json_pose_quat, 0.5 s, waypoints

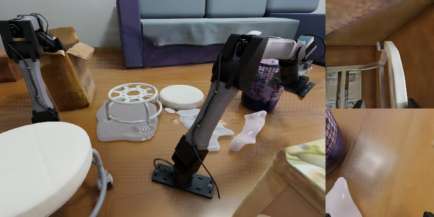R 419 -627 191, 48 -39 -78, -64 -77 -1, 92. L 383 537 264, 69 0 -72, 50 -73 47, 41. Camera -361 -340 488, 81 29 -50, 34 -94 0
{"right": {"position": [0.419, -0.627, 0.191], "rotation": [0.108, 0.888, -0.321, 0.311], "gripper": 0.092}, "left": {"position": [0.383, 0.537, 0.264], "rotation": [0.138, 0.863, 0.343, 0.345], "gripper": 0.041}}

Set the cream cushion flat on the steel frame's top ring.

{"right": {"rotation": [0.108, 0.888, -0.320, 0.311]}, "left": {"position": [0.355, 0.476, 0.363], "rotation": [0.157, 0.824, 0.353, 0.414], "gripper": 0.046}}
